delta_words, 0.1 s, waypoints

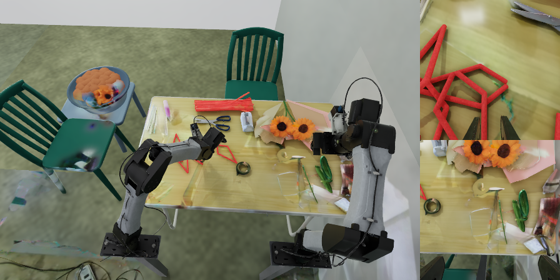R 378 668 438, 1 89 46, 100 0 -4, 92. L -57 937 614, -19 75 63, 94 -5 34, 22. Camera 985, 0 82 57, 100 1 0

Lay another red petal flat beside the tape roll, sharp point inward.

R right 0 L down 13 near 2 tipaway 0 open 1
